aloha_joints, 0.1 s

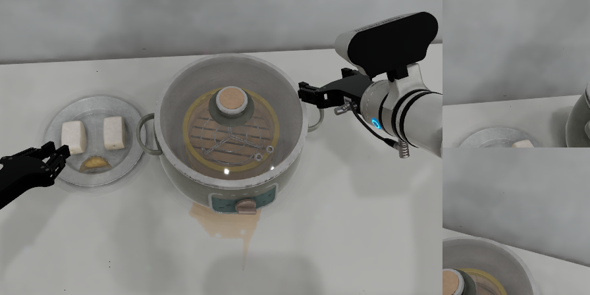R joints 101 69 -36 111 176 41 -198, 474 -163 227, 70 17 -69, 24 -97 0, 62. L joints -30 -63 168 75 -61 31 -32, 446 249 157, 70 -51 -50, -44 -86 25, 21. Camera 112 37 796, 44 -5 -90, -12 -99 0
[-0.520, -1.107, 2.926, 1.317, -1.068, 0.546, -0.559, 0.34, 1.756, 1.198, -0.620, 1.932, 3.074, 0.711, -3.459, 1.00]

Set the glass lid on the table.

[-0.690, -0.979, 2.961, 1.438, -0.912, 0.336, -0.822, 0.32, 2.001, 1.245, -0.736, 1.884, 3.098, 0.454, -3.304, 1.00]
